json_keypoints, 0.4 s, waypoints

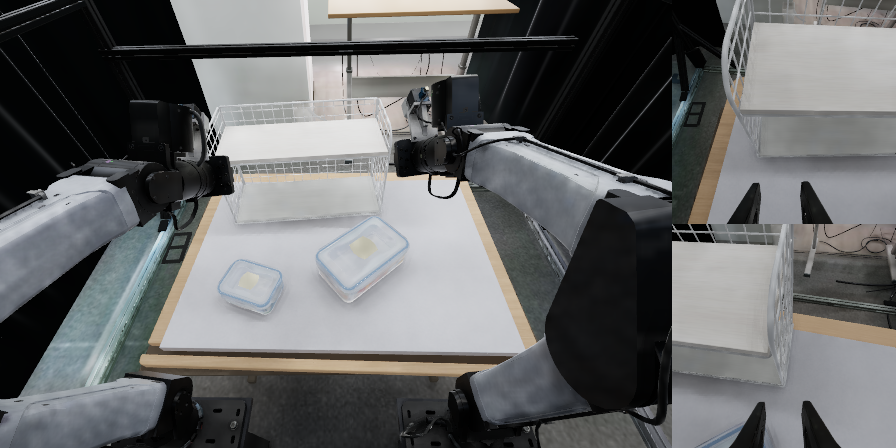R 443 -162 216, 75 22 -62, 23 -97 -6, 27. L 383 206 227, 80 3 -59, 7 -100 5, 29. Camera -55 -34 585, 65 2 -76, 1 -100 -2
{"right": {"points": [352.3, -188.7, 290.5, 437.1, -139.5, 217.4, 448.0, -184.9, 214.5]}, "left": {"points": [286.6, 202.3, 297.9, 384.8, 181.8, 227.7, 381.2, 230.4, 225.3]}}

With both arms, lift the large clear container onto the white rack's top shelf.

{"right": {"points": [347.9, -224.1, 258.4, 417.4, -151.9, 189.4, 436.8, -186.3, 184.5]}, "left": {"points": [243.9, 157.4, 265.8, 344.5, 141.7, 198.8, 338.4, 183.6, 193.3]}}
